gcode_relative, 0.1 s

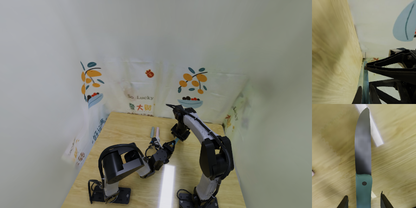R 310 -123 106, -5 2 -100, -58 -82 1, 39. L 281 -96 101, 82 -55 -18, 14 -12 98, 8. Camera -67 3 838, 67 4 -74, 8 -100 2

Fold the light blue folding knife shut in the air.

T1 G91 G1 X2.5 Y-0.9 Z6.1 A0.0 B0.2 C0.0 S54.3
T2 G91 G1 X0.0 Y-0.1 Z-1.7 A0.3 B0.2 C0.0 S0.0
